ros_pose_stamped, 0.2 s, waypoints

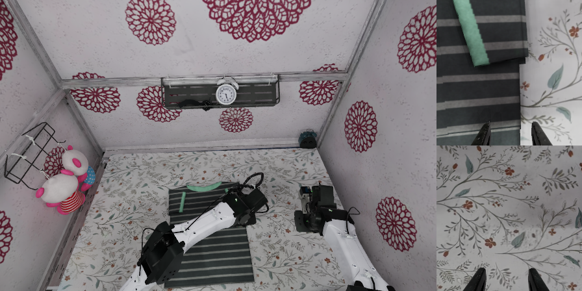R 293 -347 99, 41 0 -91, -1 -100 0, 40. L 347 -133 34, 37 -11 -92, 4 -99 14, 40. Camera -61 -44 887, 69 -1 -72, -3 -100 -2
right_pose: {position: {x: 0.2928, y: -0.3465, z: 0.0991}, orientation: {x: -0.978, y: 0.003, z: -0.208, w: 0.000}}
right_gripper: {position: 0.0399}
left_pose: {position: {x: 0.3468, y: -0.1334, z: 0.0343}, orientation: {x: 0.980, y: 0.034, z: 0.188, w: 0.063}}
left_gripper: {position: 0.0398}

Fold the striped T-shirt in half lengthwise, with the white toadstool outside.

right_pose: {position: {x: 0.2928, y: -0.3466, z: 0.0991}, orientation: {x: -0.978, y: 0.003, z: -0.208, w: 0.001}}
right_gripper: {position: 0.0400}
left_pose: {position: {x: 0.3589, y: -0.1408, z: 0.0363}, orientation: {x: 0.967, y: 0.041, z: 0.238, w: 0.075}}
left_gripper: {position: 0.0404}
